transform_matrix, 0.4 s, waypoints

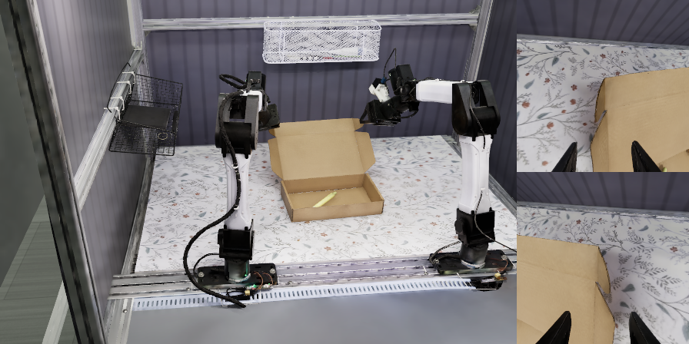R 498 -151 193, 61 43 -66, 31 -90 -29, 51. L 469 181 203, 69 -32 -65, -17 -94 29, 45. Camera -997 331 889, 86 -7 -50, -8 -100 0
right matrix: 0.725 0.311 0.615 0.498 0.026 -0.904 0.426 -0.151 0.688 -0.293 -0.664 0.193; gripper: 0.051
left matrix: 0.707 -0.166 0.688 0.469 0.090 -0.943 -0.320 0.181 0.702 0.288 -0.651 0.203; gripper: 0.045

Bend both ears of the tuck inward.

right matrix: 0.722 0.284 0.631 0.532 0.005 -0.914 0.406 -0.134 0.692 -0.290 -0.661 0.168; gripper: 0.045
left matrix: 0.705 -0.162 0.690 0.506 0.092 -0.944 -0.316 0.171 0.703 0.286 -0.651 0.174; gripper: 0.046
